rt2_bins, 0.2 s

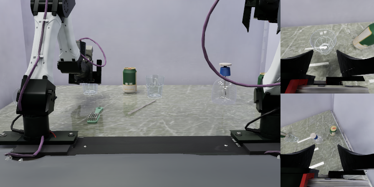R 269 -373 293, 86 -27 -44, -33 -94 -7, 86. L 537 261 64, 96 -8 -27, -8 -100 0, 86. Camera -705 46 303, 97 -1 -23, -1 -100 0

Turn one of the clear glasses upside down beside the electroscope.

0 128 128 128 128 128 128 0 141 126 125 128 127 128 0
